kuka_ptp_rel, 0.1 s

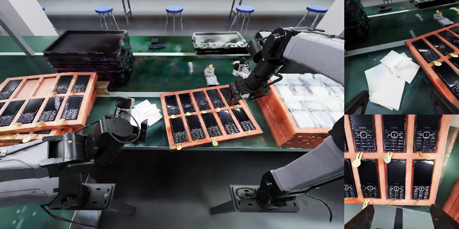R joints 6 92 83 -71 -1 -5, 320 -270 153, 15 5 -99, 20 -98 -2, 79. L joints -65 52 25 -11 -47 -26, 224 138 148, 89 -17 -42, -22 -97 -7, 89. Camera -70 -4 557, 61 1 -79, 1 -100 -1

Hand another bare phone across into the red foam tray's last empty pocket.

R: PTP_REL {A1 0.08, A2 0.02, A3 0.00, A4 0.02, A5 0.13, A6 0.12}
R: GRIP(79.5)
L: GRIP(89.7)
